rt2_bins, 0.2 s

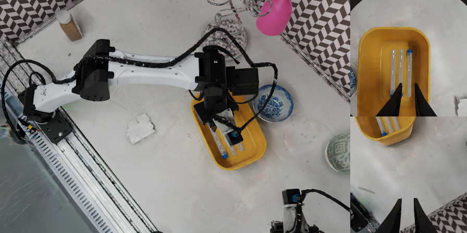R 292 -358 135, 18 26 -95, 81 -58 -1, 25. L 354 -75 90, -13 -40 -91, -96 29 1, 25. Camera 148 -133 900, 16 19 -97, 76 -65 0

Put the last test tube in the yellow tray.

0 128 128 128 128 128 128 188 123 145 135 129 129 129 186
